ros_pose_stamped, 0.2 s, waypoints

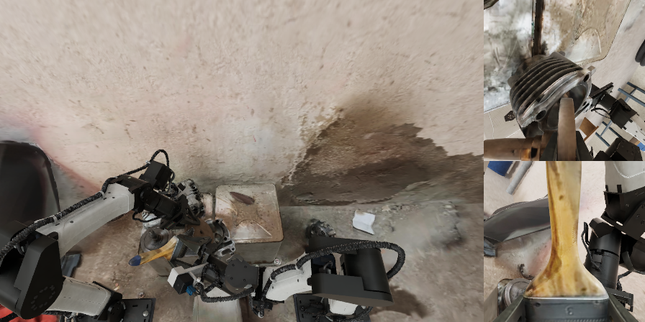R 118 116 193, 47 88 6, 64 -39 66, 65. L 220 89 122, -12 -70 -70, 22 -71 67, 12. Camera -88 -32 815, 62 -3 -78, -3 -100 2
right_pose: {position: {x: 0.1180, y: 0.1156, z: 0.1930}, orientation: {x: -0.425, y: -0.538, z: -0.717, w: 0.127}}
right_gripper: {position: 0.0649}
left_pose: {position: {x: 0.2204, y: 0.0894, z: 0.1219}, orientation: {x: 0.920, y: 0.080, z: -0.099, w: 0.371}}
left_gripper: {position: 0.0123}

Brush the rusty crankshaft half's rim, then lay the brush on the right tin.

right_pose: {position: {x: 0.1134, y: 0.0977, z: 0.1830}, orientation: {x: -0.441, y: -0.530, z: -0.714, w: 0.120}}
right_gripper: {position: 0.0245}
left_pose: {position: {x: 0.2197, y: 0.0895, z: 0.1218}, orientation: {x: 0.917, y: 0.079, z: -0.099, w: 0.377}}
left_gripper: {position: 0.0000}
